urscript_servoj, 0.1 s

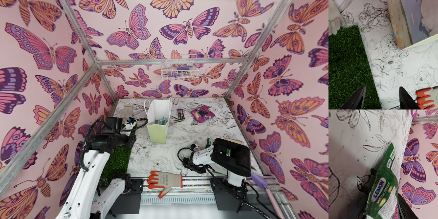R joints 65 110 36 -53 60 42, 188 -245 27, 63 -66 -41, 28 -29 91, 41. L joints -4 55 59 -67 7 15, 215 267 209, 45 -17 -88, -35 -94 0, 49. Camera -52 71 797, 63 0 -77, -1 -100 -1
servoj([1.1338, 1.9225, 0.6227, -0.9326, 1.0447, 0.7354]) # right
rq_move(144) # right
servoj([-0.0759, 0.9625, 1.0384, -1.1778, 0.1185, 0.2620]) # left
rq_move(121) # left

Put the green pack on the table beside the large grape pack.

servoj([1.1300, 1.9063, 0.6091, -0.9072, 1.0578, 0.7057]) # right
rq_move(162) # right
rq_move(120) # left
